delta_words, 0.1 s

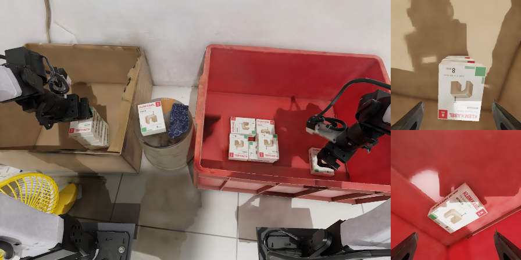R 424 634 215, 5 100 -1, 73 -3 69, 91. L -359 553 304, -3 97 25, 99 -1 17, 83. Camera 730, 0 90 43, 100 0 0

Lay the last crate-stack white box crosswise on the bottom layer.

R right 3 up 13 away 8 tipaway 5 cw 14 tipleft 2 open 1 L right 0 open 1
